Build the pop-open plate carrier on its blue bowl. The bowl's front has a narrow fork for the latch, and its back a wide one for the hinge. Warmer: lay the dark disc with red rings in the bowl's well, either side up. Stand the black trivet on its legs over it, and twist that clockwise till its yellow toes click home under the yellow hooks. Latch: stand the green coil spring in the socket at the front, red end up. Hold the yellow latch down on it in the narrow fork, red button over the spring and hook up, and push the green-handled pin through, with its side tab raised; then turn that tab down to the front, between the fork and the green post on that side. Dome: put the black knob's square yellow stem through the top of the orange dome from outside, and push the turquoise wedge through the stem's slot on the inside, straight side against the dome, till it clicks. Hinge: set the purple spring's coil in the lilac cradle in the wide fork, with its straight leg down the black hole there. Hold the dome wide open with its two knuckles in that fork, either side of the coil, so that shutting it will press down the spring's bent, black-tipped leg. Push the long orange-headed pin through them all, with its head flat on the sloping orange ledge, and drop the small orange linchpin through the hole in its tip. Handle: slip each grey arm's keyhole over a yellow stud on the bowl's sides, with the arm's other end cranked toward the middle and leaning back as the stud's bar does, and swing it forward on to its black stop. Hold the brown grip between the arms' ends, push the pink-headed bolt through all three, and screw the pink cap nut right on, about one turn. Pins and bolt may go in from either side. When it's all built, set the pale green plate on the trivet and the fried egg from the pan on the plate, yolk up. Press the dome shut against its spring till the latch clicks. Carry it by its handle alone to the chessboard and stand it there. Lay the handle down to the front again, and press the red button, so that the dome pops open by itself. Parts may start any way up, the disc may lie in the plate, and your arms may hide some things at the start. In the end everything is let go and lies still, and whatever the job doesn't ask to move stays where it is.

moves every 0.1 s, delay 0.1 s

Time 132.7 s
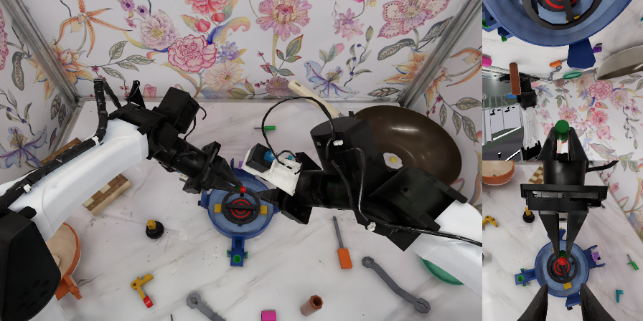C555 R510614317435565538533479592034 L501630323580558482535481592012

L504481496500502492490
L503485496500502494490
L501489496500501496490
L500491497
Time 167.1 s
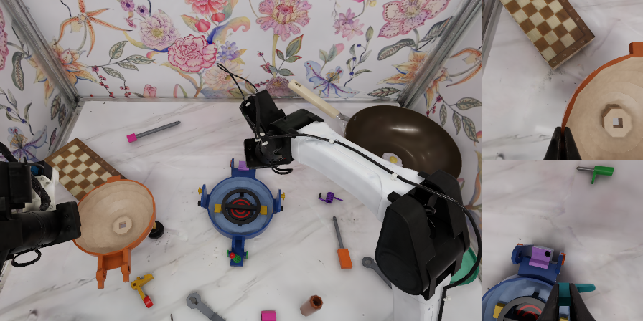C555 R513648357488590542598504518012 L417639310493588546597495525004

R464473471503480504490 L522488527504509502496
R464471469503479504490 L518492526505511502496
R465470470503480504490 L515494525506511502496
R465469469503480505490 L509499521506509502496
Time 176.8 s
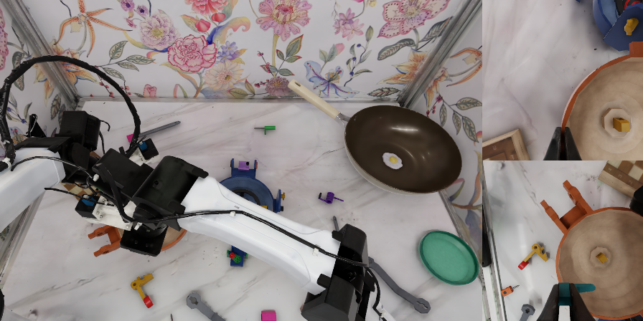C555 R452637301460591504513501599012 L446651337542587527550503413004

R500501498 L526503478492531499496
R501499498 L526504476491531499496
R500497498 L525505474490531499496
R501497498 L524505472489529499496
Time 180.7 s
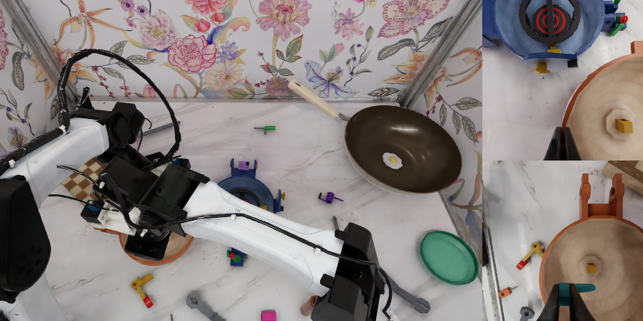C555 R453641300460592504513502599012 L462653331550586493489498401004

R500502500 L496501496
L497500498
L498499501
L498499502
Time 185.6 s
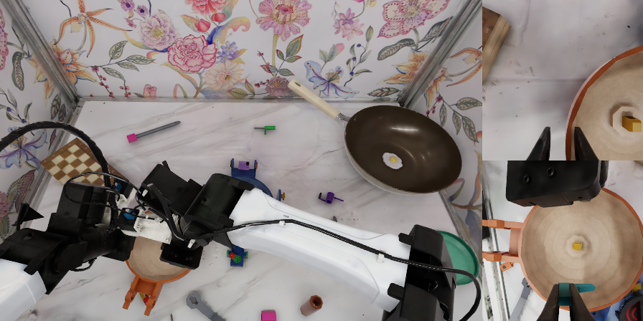C555 R468641296460592504513502599012 L440655310509589545598500480025

R500503500 L505494514498515499500
R500503500 L508493517496521500500
R500503500 L511491518495526501500
L513493514494529501500
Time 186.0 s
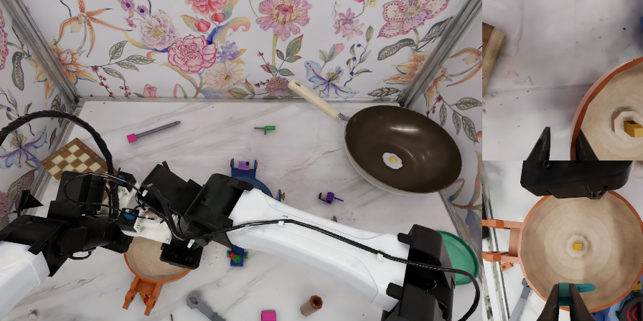C555 R468642297460592503513502599012 L441654315515590540594499467025

L513494511493530502500
L513495509492530502500
L514495507492531503500
L515496506492531503500
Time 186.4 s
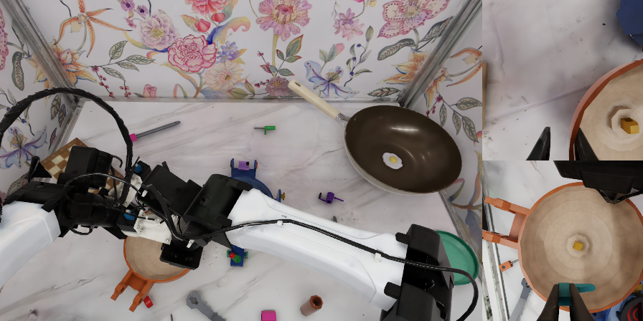C555 R468642297461592503513502599012 L444653319520593530584499446025

L516497504492531504500
L516497503493531504500
L517498502493530504500
L516498500492530505500
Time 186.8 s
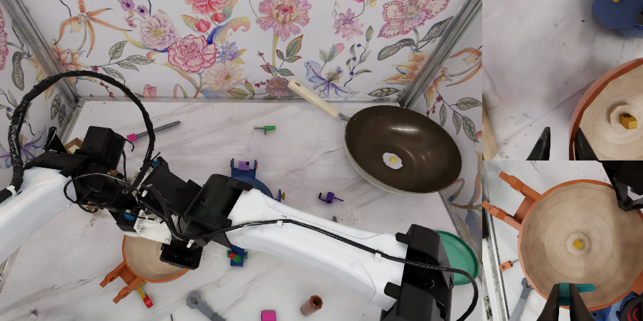C555 R468642297461592503513502599012 L448653323522596518567499426025

L516499499492529505500
L515499497492528505500
L509500495493521505500
L507501493493519505500
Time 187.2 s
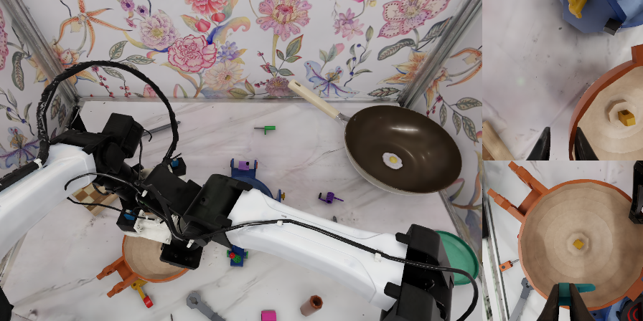C555 R468642297461592503513502599012 L454653325520598508544498410025

L506501492494517505500
L507501493494518505500
L506501494494515504500
L505501494494514504500
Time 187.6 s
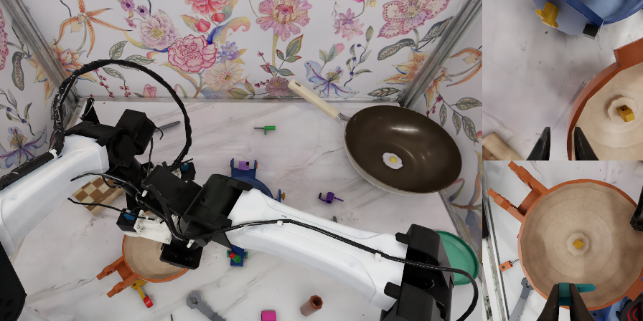C555 R468642297461592504513502599012 L456653325517598504532498405025

L505501494494514505500
L504501493494511504500
L502501493495508502500
L499501492495505501500
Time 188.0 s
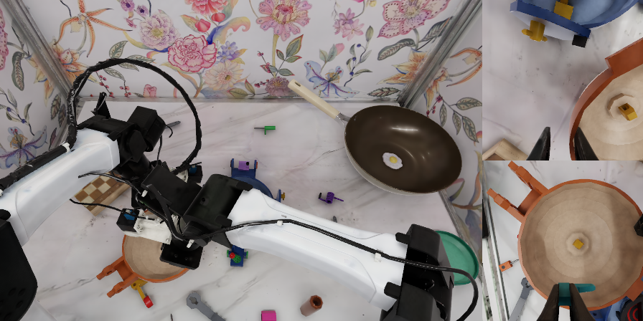C555 R468642297461592504513502599012 L458653326514599502522499402025

L499501492495503501500
L500501493495503501500
L500501493495502501500
L500501495496502500500
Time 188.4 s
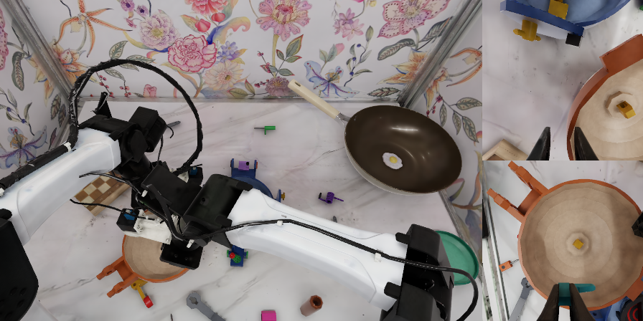C555 R468642297461592504513502599012 L458653325513599500520497402025

L500501496497501500500
L500500497
hold
hold
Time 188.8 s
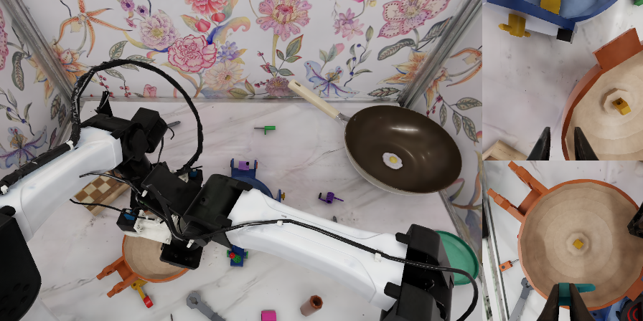C555 R468642297461592504513502599012 L457653324512599497518495402025

hold
hold
hold
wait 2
R499499496501500501490 L505500501500505500500
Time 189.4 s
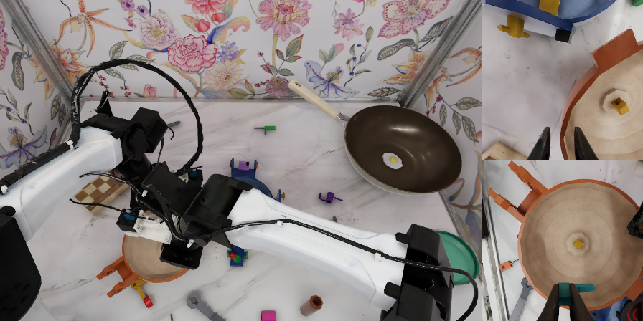C555 R468642297461592504513502599012 L458653324513599496518494402025

R499499493 L508500502500510500500
R502499490 L511501501500516500500
R503495487 L514502499500520500500
R504491486501501503490 L514503496500523501500
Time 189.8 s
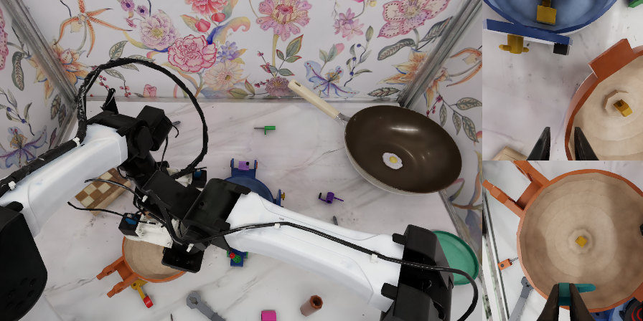C555 R469645295463593503513502599012 L460653325513599496509495401025

R505485486501501505490 L514503496500524501500
R503481490502501506490 L513503495500524501500
R501481493502500505490 L510503495500522501500
R499483496502500505490 L507503495500518501500
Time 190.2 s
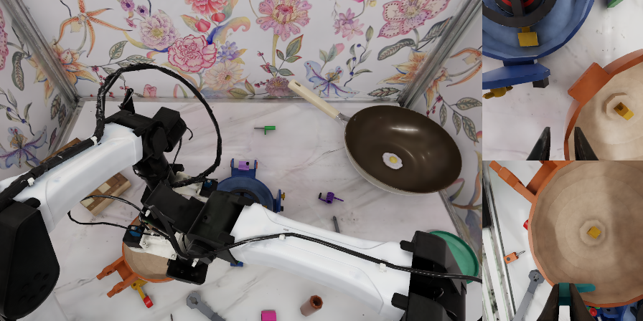C555 R471646291465593502513503599012 L466654324512599494486495401025

R499486498502500504490 L505503495500516501500
R499486498502500504490 L505503496500515502500
R499486499502500504490 L505503496500514502500
R499486498502500504490 L504503496499513502500
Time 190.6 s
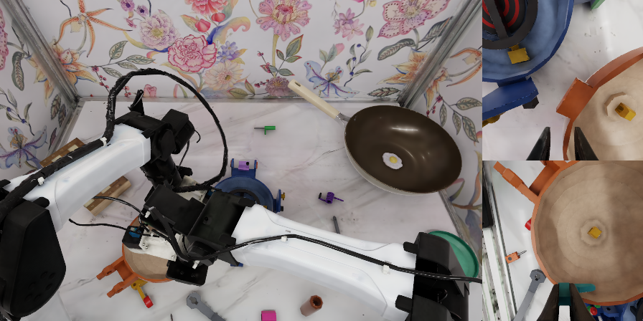C555 R471646290464593502513503599012 L468655323511599492470496405025

R499486498502500504490 L502503495499512502500
R499487499501500504490 L500503496499508502500
R498491500501500503490 L498502497500505502500
R499497501 L497501497500503502500
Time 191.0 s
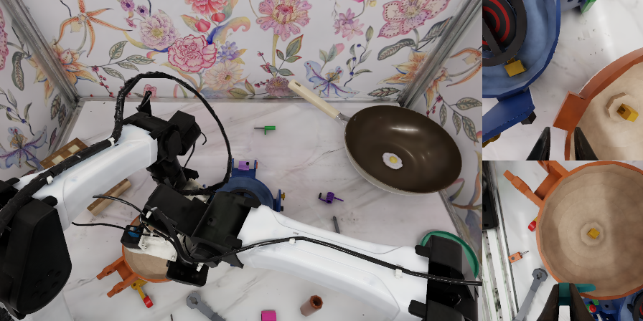C555 R471642290461592504512501599012 L470655322511599491460496408025

L496501498
L496501498500501502474
L496501498499501502474
L497502498500500502491
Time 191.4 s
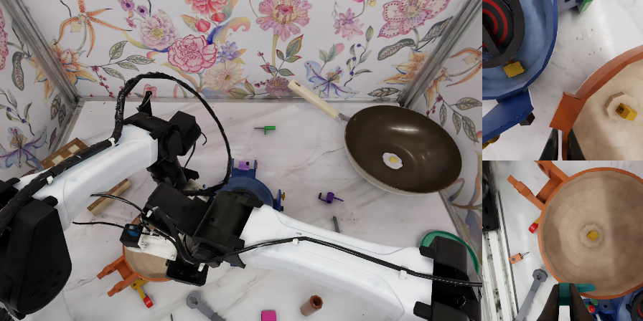C555 R471642290461592504512501599012 L470655322510599491459496409007

L497501499
L497501499
L497501499
L497501498
L498501498
L498501498
L498501498
L498501499
L498501499
L498501499
L498501499
L498502499
L498502499
L498502499
